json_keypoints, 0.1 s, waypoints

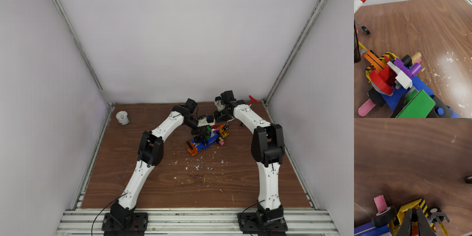R 533 -187 85, 43 13 -89, 24 -97 -2, 10. L 422 -104 96, -17 -77 -61, -98 22 0, 22. Camera -110 37 879, 64 3 -77, 1 -100 -4
{"right": {"points": [481.5, -202.2, 192.1, 529.9, -172.5, 85.3, 537.0, -201.5, 84.6]}, "left": {"points": [443.0, -11.6, 169.4, 401.7, -99.5, 95.8, 442.4, -108.6, 95.7]}}

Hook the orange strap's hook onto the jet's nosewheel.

{"right": {"points": [489.1, -195.4, 190.9, 544.9, -191.9, 83.9, 539.1, -217.6, 83.3]}, "left": {"points": [442.7, -11.6, 169.5, 412.3, -101.9, 95.8, 431.8, -106.2, 95.8]}}
